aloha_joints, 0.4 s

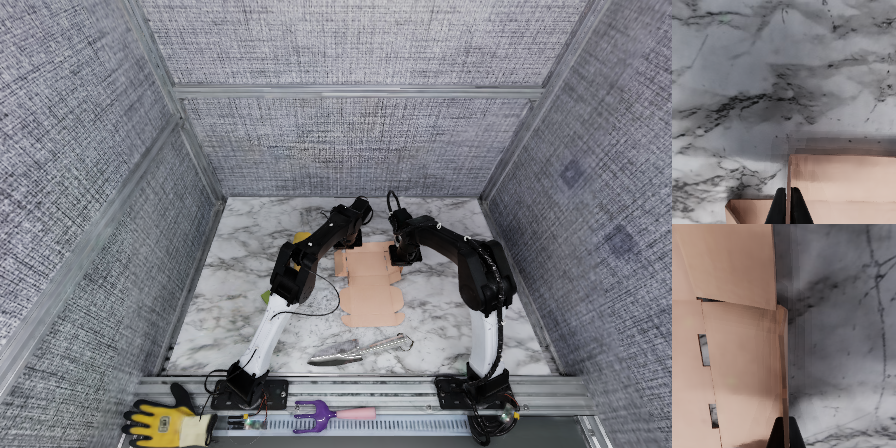R joints 21 120 90 -52 2 17, 397 -158 25, 12 0 -99, 6 -100 1, 2. L joints -33 144 130 -62 -11 -34, 471 36 33, 30 3 -95, 4 -100 -2, 4. Camera -124 72 881, 64 0 -77, 0 -100 0
[-0.572, 2.520, 2.269, -1.087, -0.185, -0.591, 0.04, 0.367, 2.101, 1.564, -0.908, 0.038, 0.301, 0.02]

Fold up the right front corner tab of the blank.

[-0.571, 2.500, 2.247, -1.060, -0.192, -0.589, 0.02, 0.367, 2.101, 1.564, -0.906, 0.037, 0.301, 0.00]
